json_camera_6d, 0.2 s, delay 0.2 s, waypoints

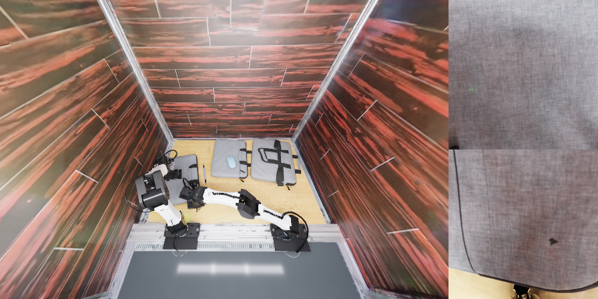R -197 364 855, -30 55 78, 93 -1 36, 11. L -370 200 961, -3 37 93, 99 -10 7, 89. Camera 907, -1 -63 -78
{"right": {"position": [-0.197, 0.364, 0.855], "rotation": [-0.204, -0.837, 0.508, 0.933, -0.009, 0.360], "gripper": 0.011}, "left": {"position": [-0.370, 0.200, 0.961], "rotation": [-0.121, -0.923, 0.365, 0.992, -0.101, 0.073], "gripper": 0.089}}

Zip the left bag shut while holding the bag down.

{"right": {"position": [-0.223, 0.362, 0.852], "rotation": [-0.150, -0.820, 0.553, 0.894, 0.126, 0.429], "gripper": 0.000}, "left": {"position": [-0.358, 0.229, 0.962], "rotation": [-0.123, -0.888, 0.444, 0.992, -0.114, 0.047], "gripper": 0.090}}
